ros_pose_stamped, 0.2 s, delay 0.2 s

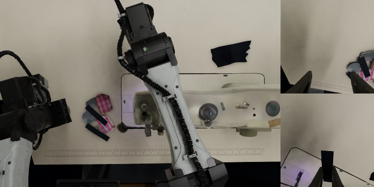R 443 -27 89, 9 -3 -100, 58 -81 8, 16. L 274 244 70, -3 -1 -100, 27 -96 0, 65. Camera 371 4 741, -6 -2 -100, 0 -100 2
right_pose: {position: {x: 0.4430, y: -0.0271, z: 0.0893}, orientation: {x: 0.951, y: 0.305, z: 0.037, w: 0.028}}
right_gripper: {position: 0.0158}
left_pose: {position: {x: 0.2739, y: 0.2436, z: 0.0703}, orientation: {x: 0.990, y: 0.139, z: -0.018, w: 0.003}}
left_gripper: {position: 0.0655}

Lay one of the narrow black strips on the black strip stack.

right_pose: {position: {x: 0.4551, y: -0.0817, z: 0.1197}, orientation: {x: 0.895, y: 0.438, z: 0.080, w: 0.034}}
right_gripper: {position: 0.0118}
left_pose: {position: {x: 0.2764, y: 0.2242, z: 0.0709}, orientation: {x: 0.989, y: 0.145, z: -0.001, w: -0.009}}
left_gripper: {position: 0.0647}
